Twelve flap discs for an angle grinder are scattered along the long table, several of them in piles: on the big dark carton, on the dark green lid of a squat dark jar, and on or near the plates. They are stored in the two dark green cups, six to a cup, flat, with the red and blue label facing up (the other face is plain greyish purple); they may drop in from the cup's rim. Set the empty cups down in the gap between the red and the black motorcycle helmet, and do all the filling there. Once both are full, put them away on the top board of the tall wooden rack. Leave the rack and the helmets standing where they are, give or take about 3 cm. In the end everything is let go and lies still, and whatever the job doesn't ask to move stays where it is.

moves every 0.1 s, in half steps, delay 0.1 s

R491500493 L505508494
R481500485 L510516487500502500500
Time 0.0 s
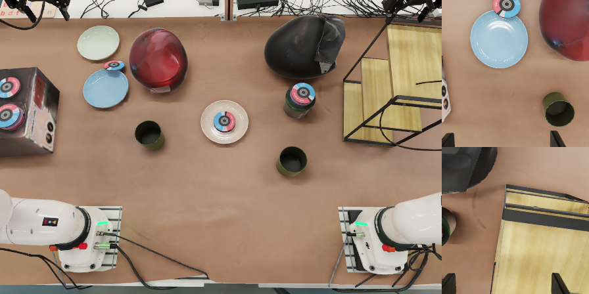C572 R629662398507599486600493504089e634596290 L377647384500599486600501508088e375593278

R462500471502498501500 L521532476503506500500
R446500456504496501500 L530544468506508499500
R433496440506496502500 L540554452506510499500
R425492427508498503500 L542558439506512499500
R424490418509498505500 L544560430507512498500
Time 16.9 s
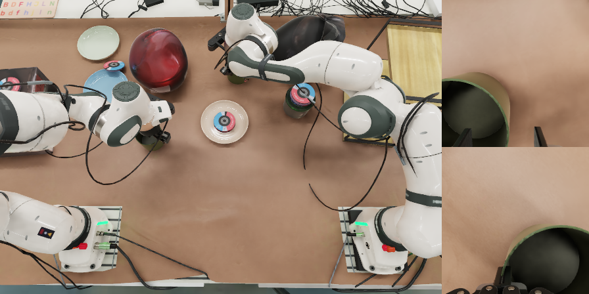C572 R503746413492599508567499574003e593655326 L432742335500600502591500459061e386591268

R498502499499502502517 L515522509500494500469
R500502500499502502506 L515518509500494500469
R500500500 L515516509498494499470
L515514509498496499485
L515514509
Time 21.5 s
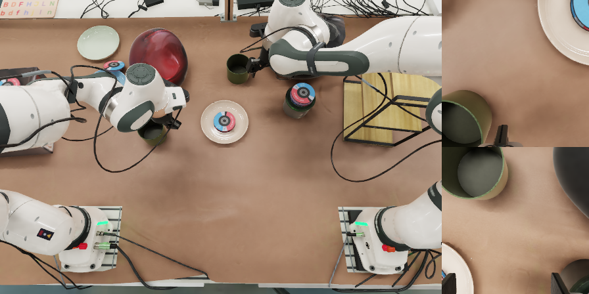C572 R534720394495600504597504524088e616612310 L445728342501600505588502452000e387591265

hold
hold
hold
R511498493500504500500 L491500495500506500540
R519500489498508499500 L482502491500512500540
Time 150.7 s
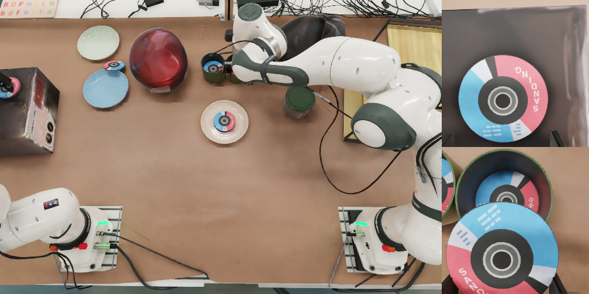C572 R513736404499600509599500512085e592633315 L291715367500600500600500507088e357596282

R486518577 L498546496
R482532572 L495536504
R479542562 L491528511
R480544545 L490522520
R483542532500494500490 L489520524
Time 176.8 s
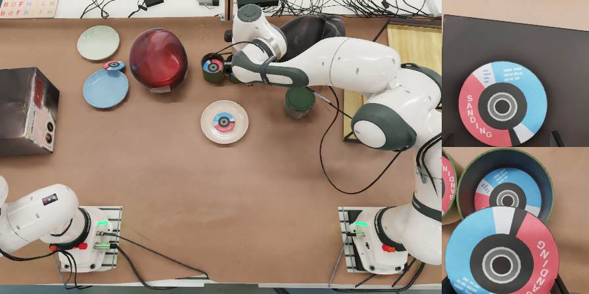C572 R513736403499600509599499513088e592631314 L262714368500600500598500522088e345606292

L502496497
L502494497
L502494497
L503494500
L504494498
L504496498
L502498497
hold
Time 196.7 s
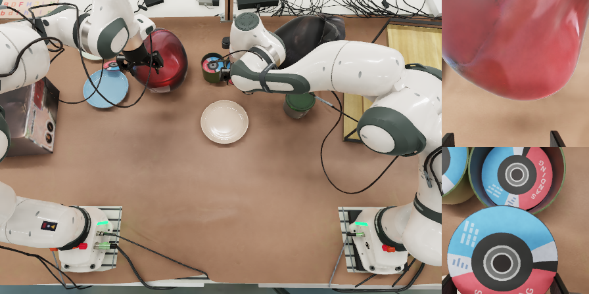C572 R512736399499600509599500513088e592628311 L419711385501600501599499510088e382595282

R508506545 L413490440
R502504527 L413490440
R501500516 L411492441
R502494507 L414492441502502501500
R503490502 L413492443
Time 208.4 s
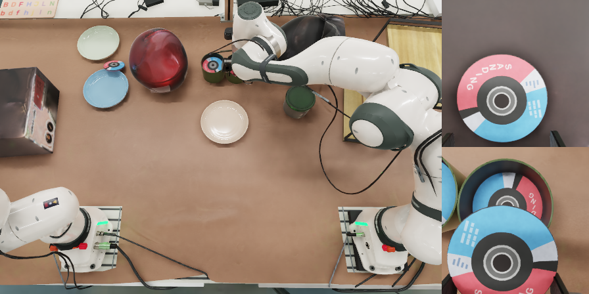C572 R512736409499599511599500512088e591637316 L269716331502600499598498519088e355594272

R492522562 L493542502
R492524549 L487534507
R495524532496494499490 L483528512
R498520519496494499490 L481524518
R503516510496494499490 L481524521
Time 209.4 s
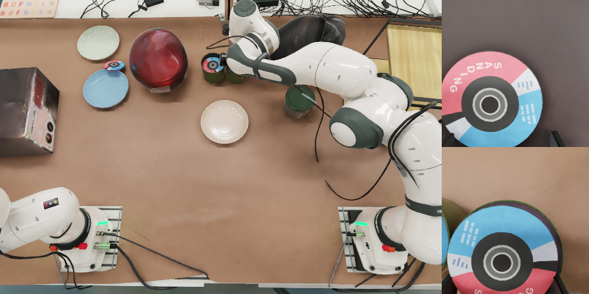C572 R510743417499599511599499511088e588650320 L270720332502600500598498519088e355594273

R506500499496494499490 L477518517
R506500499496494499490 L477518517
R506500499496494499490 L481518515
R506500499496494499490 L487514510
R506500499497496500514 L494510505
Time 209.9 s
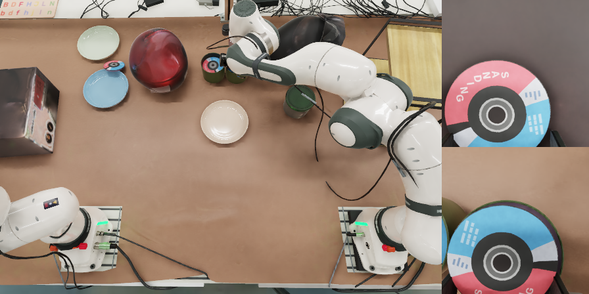C572 R511743417500599511599499512088e588650321 L268721334500600499598500518088e354595276

L498506499
hold
R499500494 L501500496
R499500494 L501500496
R498500493 L501500496
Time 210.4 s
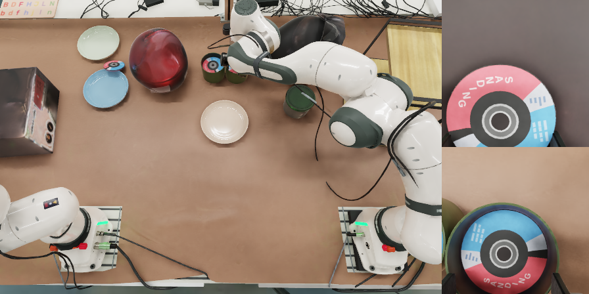C572 R511743418499599511599499513089e588650321 L267722334500600499598500518088e353596277

R499500494 L501500496
R501500496 L501500496
L501500496
L501498496
L501498496
L502500497502500501482
L502500497502500501482
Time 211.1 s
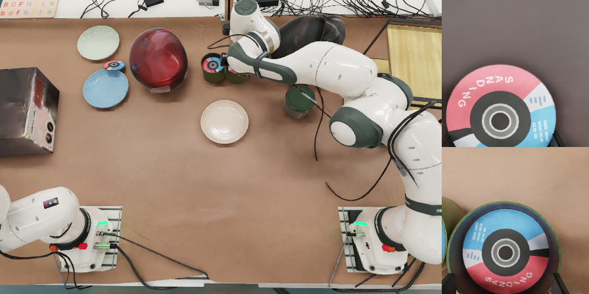C572 R511744417499599510599499513089e588650321 L267722334501600499598500518088e353596277

L502500497502502501482
L504500498
L504500498
L504500498
L504500498
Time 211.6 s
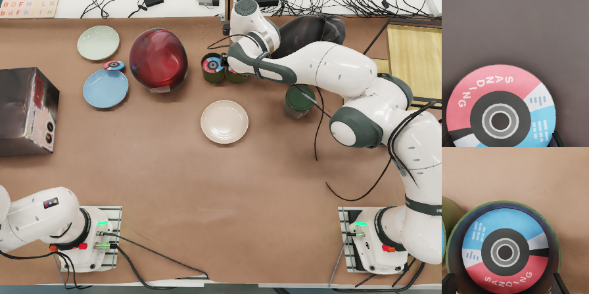C572 R511744417499599510599499513089e589650321 L267722334500600500598500518088e353596277

L505500496
L505498496
R502482491 L505498496
R504466485 L505498496
R517434478497500500500 L507480498
R532408472 L507462498
R559390467496500499500 L529430502
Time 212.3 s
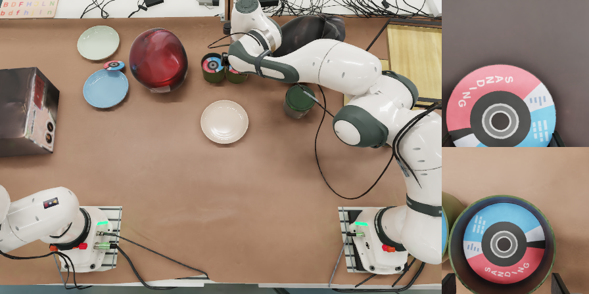C572 R513736415499600510599500513089e592641319 L267721334500600500598500518088e354595275

R583384461493500499500 L549398505
R594400454491500498500 L574400506
R595418449491498498500 L589414506
R574446454492498497500 L582442502
R564460451494498498500 L590464501497500500490
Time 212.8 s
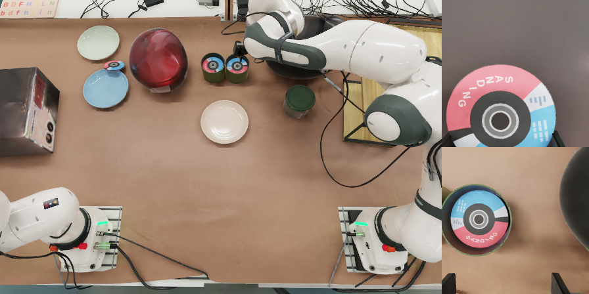C572 R527719410499600506599500512089e599624314 L275710337501600502599499516088e358592268

R559468450494498498500 L594478499
R558468444 L602482503
R560462443496498499500 L608480505
R555458436 L609478509
R550456432498500503500 L608476508498500506490
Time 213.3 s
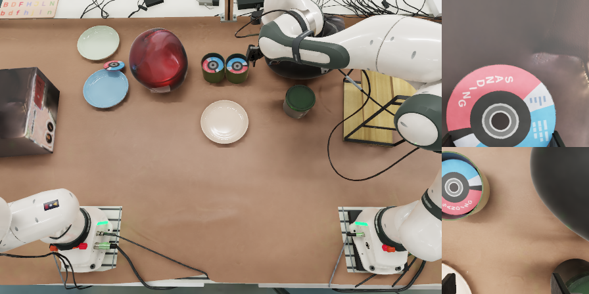C572 R539714398502600501599498513089e608611305 L294711340503600501599497515088e364590261

R545458432 L604476507498500506490
R537470435499500504500 L602476508498500506490
R531482443500498503500 L601478507499498507490
R524492450 L598478508499498507490
R514496473 L597480509499498507490
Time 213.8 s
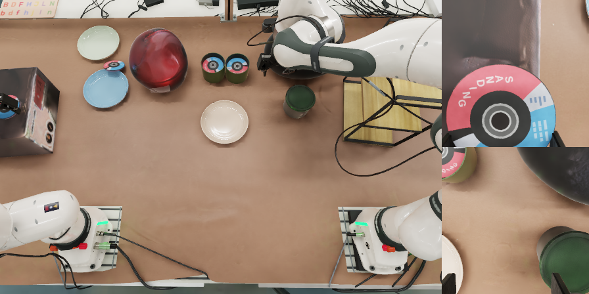C572 R546710384502600499599498513089e613603296 L313711344503600500599497514087e368589255

R505494491 L595480511501500506490
R497492508 L594480512502500507490
R492488517 L596480514502498507490
R490488520 L597480515502498507490
R490488520 L597480515502498507490
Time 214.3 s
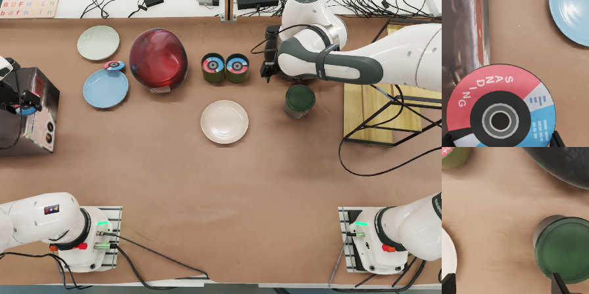C572 R547711382502600499599498513089e615601294 L328711347502600500599498512087e371589251

R492488517 L598480518504498505490
R493490512 L599482519
R494492508 L598482520
R495496506 L601482520
R496500502 L602482521
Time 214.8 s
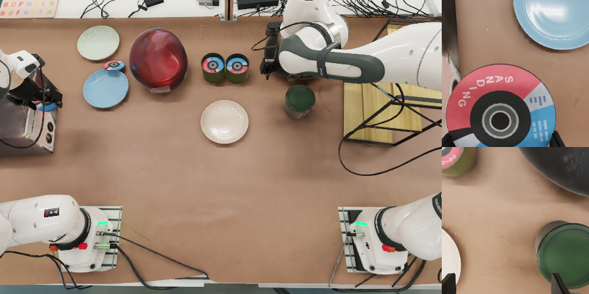C572 R546709384500600501599500513089e615601294 L345711351500600500599500511087e373589250

L602482521504496501490
L603482524
L603482524
L600482524503496500490
L600484527
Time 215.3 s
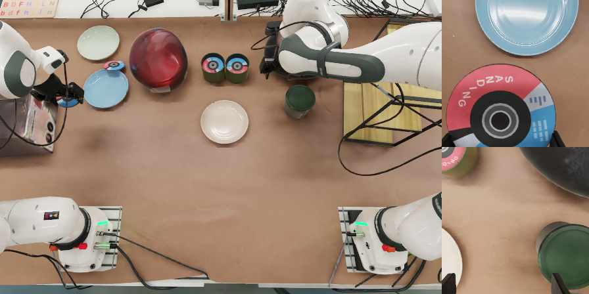C572 R546709384500600501599500514089e615601294 L365711356500600500600500509087e375589250

L601484533
L600484537503496500490
L602486541
L603490544
L601492546500496500490
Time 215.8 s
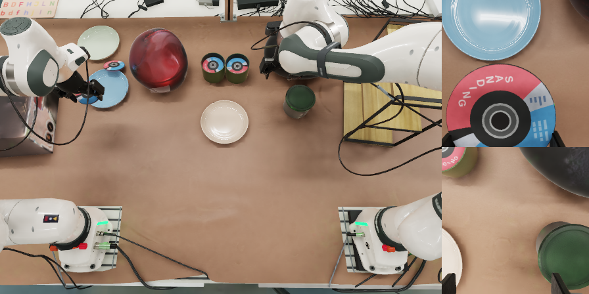C572 R546709384500600501599500514089e615601294 L380710359500600502600500509087e377589252

L603494547
L604494548
L604494548498496499490
L606494549
L606494549498496499490
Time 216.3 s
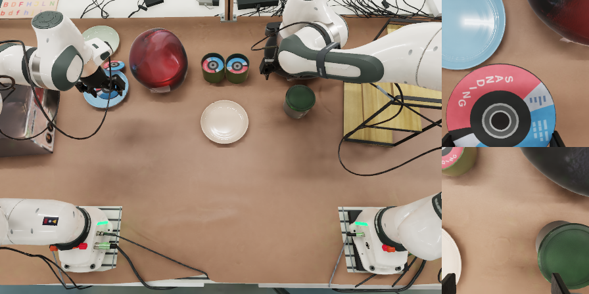C572 R546710384501600500599499514089e615601294 L397711365500600502600500507087e379590259

L604492548
L606492549500496500490
L604492548
L603492547
L600492547498498503490
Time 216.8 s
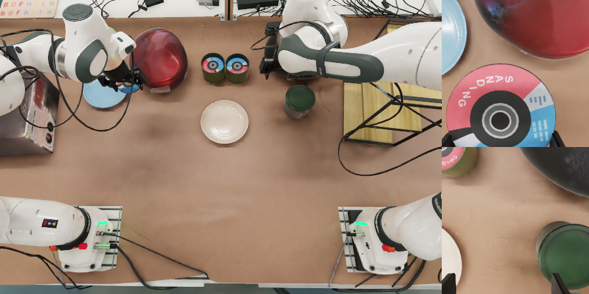C572 R546710384501600500599499514089e615601294 L417711372502600503600497507087e381591269

L599492549
L593492549498498506490
L593494549499498507490
L592494548498498509490
L590494547498498509490
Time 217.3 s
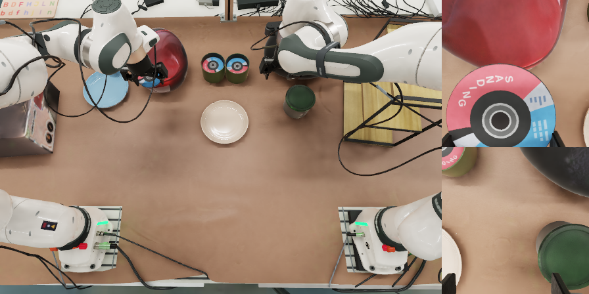C572 R546710384501600500599499514089e615601294 L435712378504600503600496506087e385595279

L590498550498498509490
L591502553500498510490
L589506551500498510490
L588514550500498510490
L588520550501498508490
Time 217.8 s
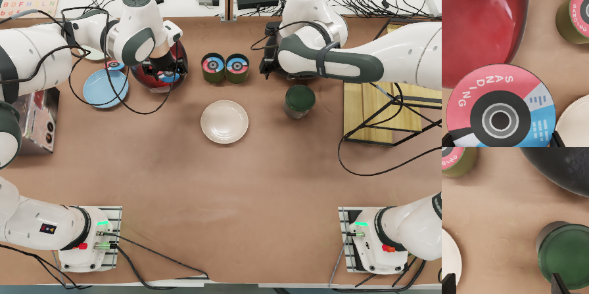C572 R546710384501600500599499514089e615601294 L449714384504600502600496504087e389600289

L585524551501498508490
L583530549501496508490
L582534551500496510490
L579536551501496511490
L581536552503496510490
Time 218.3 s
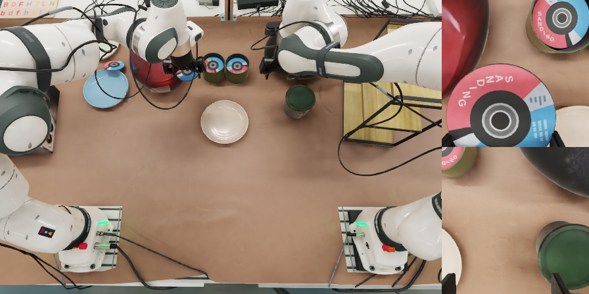C572 R546710384501600500599499514089e615601294 L466722390505600502600495503087e396610301

L574534552503496510490
L564528547504496511490
L551522545504496511490
L535510537504496511490
L526504535504496511490
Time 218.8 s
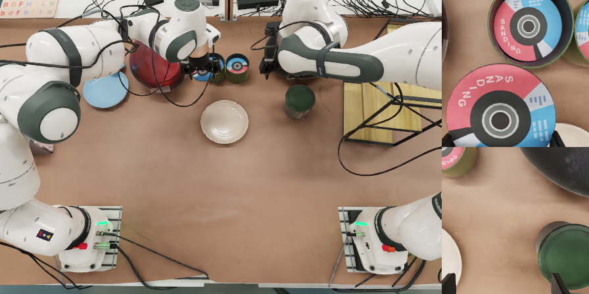C572 R546710384501600500599499514089e615601294 L477729395505600501600495502087e402618308

L520502533506496512490
L517500531506496512490
L516500528506496512490
L515502527506494512490
L513500525506494512490
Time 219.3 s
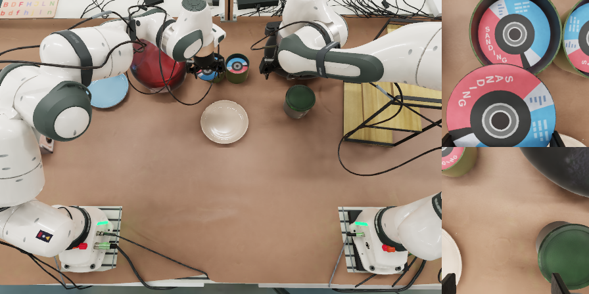C572 R546710384501600500599499514089e615601294 L480732397506600501600494502087e404623311

L513500525506494512490
L513500525506496512490
L508496522506496512490
L505494519506496512490
L501490516506496512490
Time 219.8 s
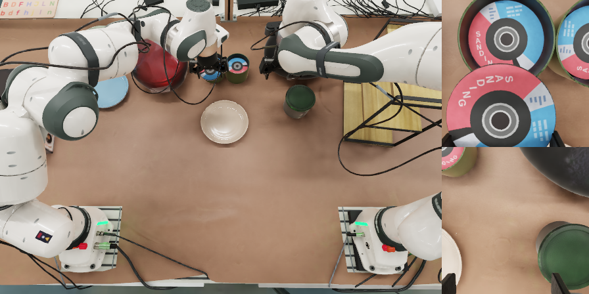C572 R546710384501600500599499514089e615601294 L482734399506600501600494502087e406626313

L499488514506494512490
L499486514506494512490
L497486513506494512490
L501488511504496511490
L504492508502498507490
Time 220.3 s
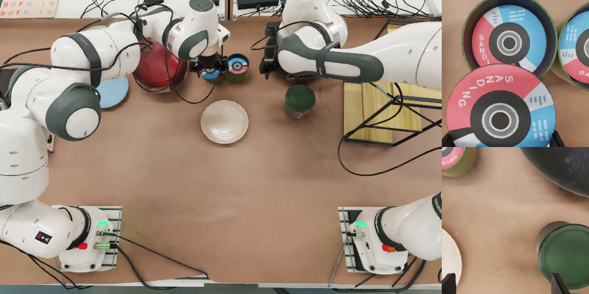C572 R546710384501600500599499514089e615601294 L482732400501600503600499503087e407627313

L502498507
L499502504
L495504504
L494504501
L498500499
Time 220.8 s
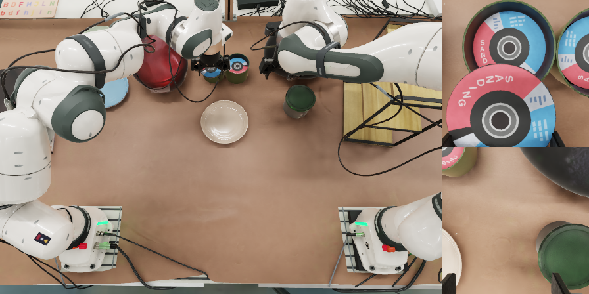C572 R546710384501600500599499514089e615601294 L482733401499600503600501504087e409628313

hold
L501496498
L500496497
L500498497
L500498497
L500498497
L500498497
L500498497
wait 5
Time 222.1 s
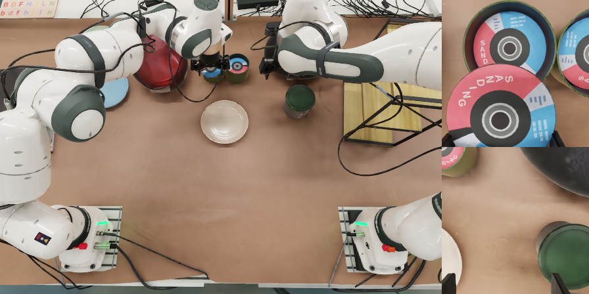C572 R546710384501600500599499514089e615601294 L482732401500600503600500504087e408629313

hold
L502504501
L505508504
L507512508
L510516510
L512522514
L515522517
L514520518
L513516515
L512512514
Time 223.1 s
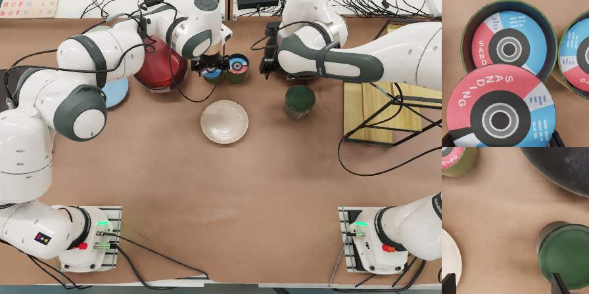C572 R546710384501600500599499514089e615601294 L483734402500600502600500505087e409630314

L511510511
L511508511
L511508511
L511508509
L508508506
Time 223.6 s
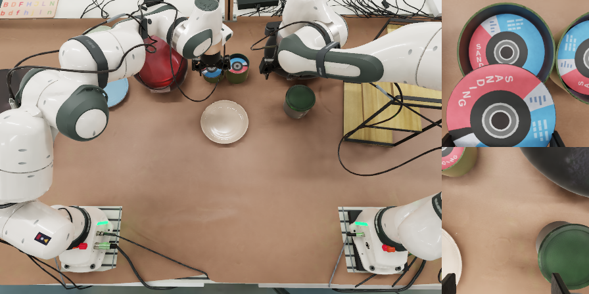C572 R546710384501600500599499514089e615601294 L484735403500600503600500504087e409631314

L505504504
hold
L496498502
L493496502
L494496501
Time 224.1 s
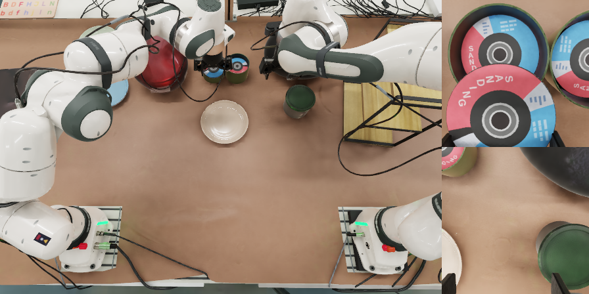C572 R546710384501600500599499514089e615601294 L485736403500600503600500504087e410633315

L496498499
L497498498
L498498496
L498498496
L498498496
L497498498
L497496498
L497496498
L498496496
L498496496
L498498496
L498498496
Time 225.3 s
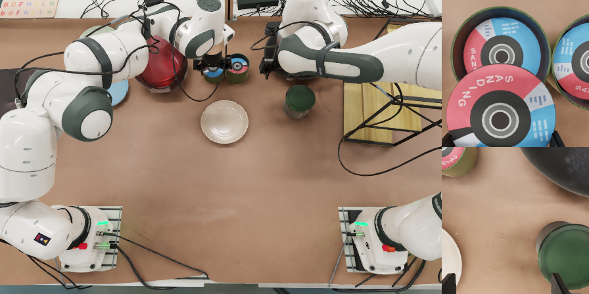C572 R546710384501600500599499514089e615601294 L484735404500600503600500504087e410633315

L498500496
L496500495
L498502496
L497504520
L496506545
L498510564
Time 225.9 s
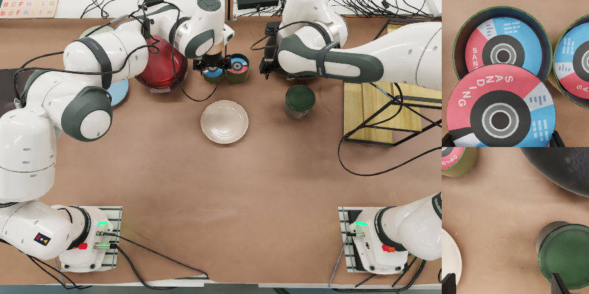C572 R546710384501600500599499514089e615601294 L483735404499600503600501504087e410634315

L506518581
L515530575
L521540564
L522544547
L521542534
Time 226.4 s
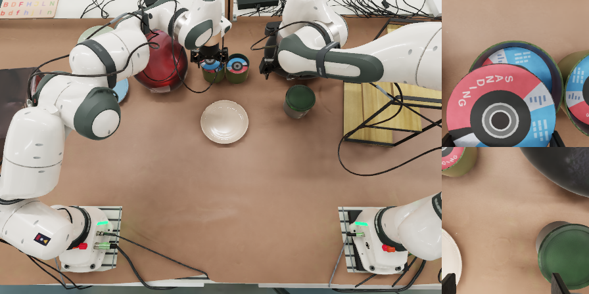C572 R546710384501600500599499514089e615601294 L481737414498600503600502504087e412642318

L519536525
L517530521
L514524518
L511522519
L511520519
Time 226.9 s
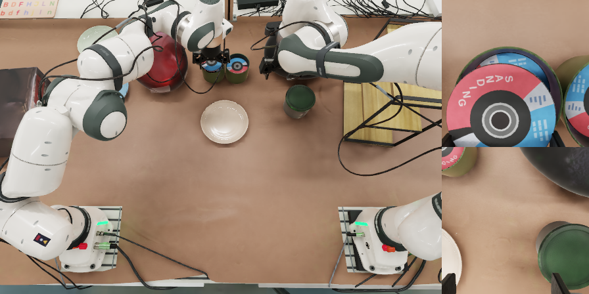C572 R546710384501600500599499513089e615601294 L482740414498600502600502503087e413646320

L511520519
L511520519
L511518519
L512518520
L512516520
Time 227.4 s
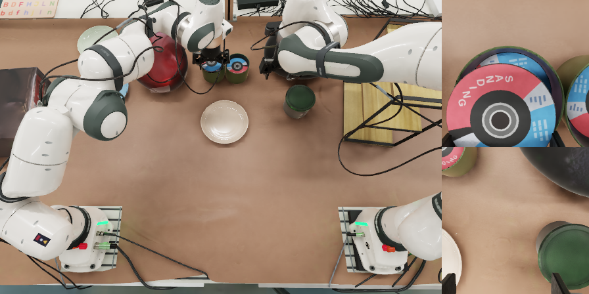C572 R546710384501600500599499513089e615601294 L482741414498600502600502503087e413647320

L512516520502500497514
L511514519
L510504520
L508498519
L505498516
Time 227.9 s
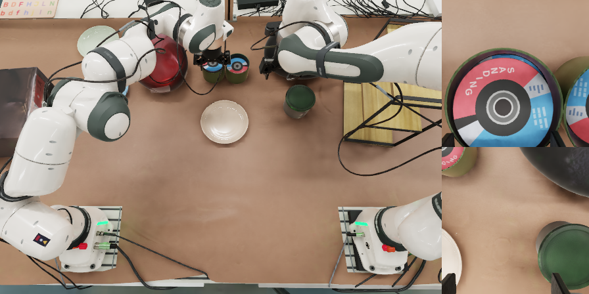C572 R546710384501600500599499513089e615601294 L483743415499600502600501503088e414650320

L501498511
L499496507
L499496504
L499496502
L499496502
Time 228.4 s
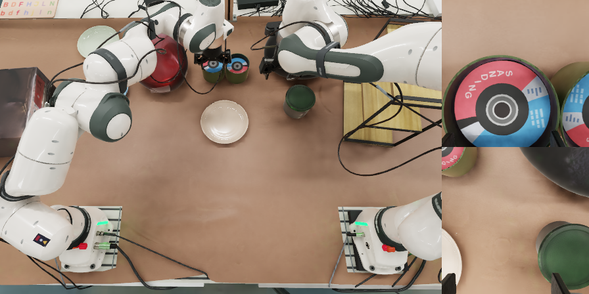C572 R546710384501600500599499513089e615601294 L483743416499600503600500503088e414649320

hold
L498480493
L497464485
L482430468497504498500
L467400451494510498500
L437378434490516497500
L413368417485520496500
L422400422484516498500
